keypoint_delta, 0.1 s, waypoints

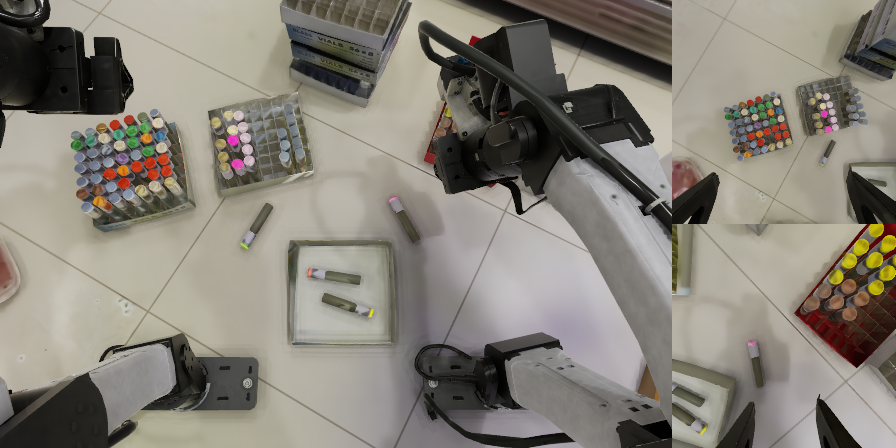R 150 553 262, -12 94 33, 95 2 30, 41. L -256 393 273, 1 88 47, 100 0 -2, 92. Camera 710, -1 95 31, 100 1 0

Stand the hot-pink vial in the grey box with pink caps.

R471550473503502490491500497
